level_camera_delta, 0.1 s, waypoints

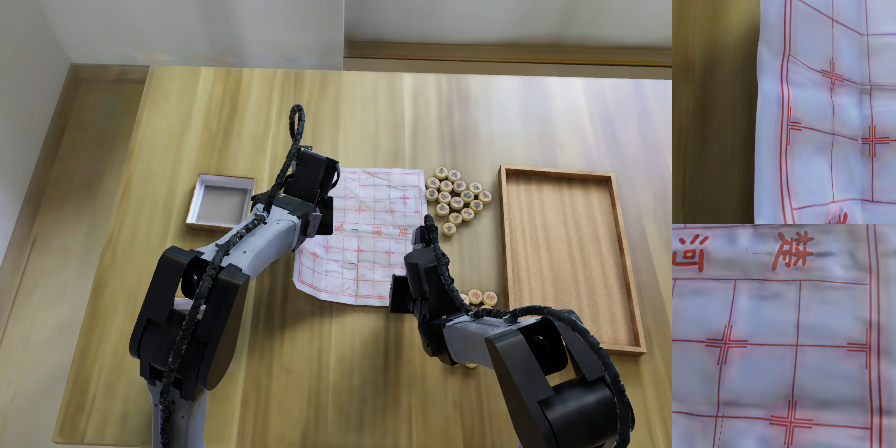R 132 937 432, -12 71 69, 99 14 3, 0. L -53 893 538, -1 83 55, 100 1 -1, 8. Camera 959, 0 87 50, 100 0 0

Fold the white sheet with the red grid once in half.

R500500500500500500500 L500466512509497499492
